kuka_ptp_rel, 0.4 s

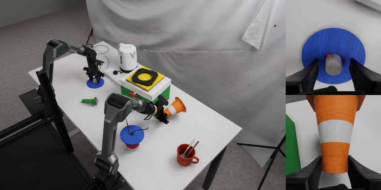R joints 1 110 -55 86 -16 -62, 451 -218 73, 70 -6 -72, -18 -98 -9, 43. L joints 12 116 -70 0 49 -9, 357 370 28, 1 1 -100, 33 -94 0, 55. Camera -230 -798 1037, 49 55 -68, 75 -67 0

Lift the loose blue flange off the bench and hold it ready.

R: PTP_REL {A1 -0.14, A2 0.03, A3 -0.19, A4 0.44, A5 -0.01, A6 -0.46}
R: GRIP(30.4)
L: PTP_REL {A1 0.16, A2 0.01, A3 -0.02, A4 -0.34, A5 0.08, A6 -0.06}
L: GRIP(17.6)
